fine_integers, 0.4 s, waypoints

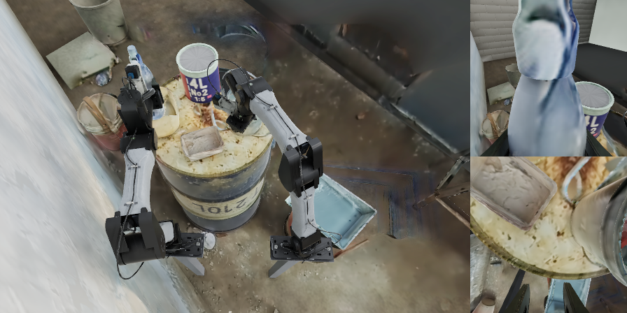R 377 10 1049, 17 20 -96, 85 -53 4, 33. L 411 296 1223, 98 17 -10, 17 -98 0, 61. Camera -181 -3 1861, 47 2 -88, 3 -100 0
37656,1041,104898,-26385,-14766,-3790,3291,41054,29580,122267,-22382,-1963,-20250,6131

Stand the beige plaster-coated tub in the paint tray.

36498,5821,102228,-22791,-19613,-3567,3748,41043,29572,122276,-22379,-1963,-20257,2177
